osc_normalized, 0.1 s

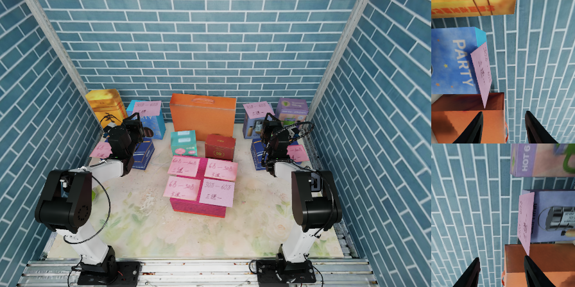R 529 -289 251, 100 -1 -1, -1 0 -100, 49. L 532 266 250, 100 -2 -3, 3 -2 100, 49. Camera -121 -52 874, 64 -1 -77, -1 -100 1

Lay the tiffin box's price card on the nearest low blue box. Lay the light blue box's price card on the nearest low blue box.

[-0.002, -0.003, -0.003, 0.000, 0.000, 0.000, -0.09, 0.000, 0.003, -0.002, 0.002, 0.005, 0.004, -0.07]
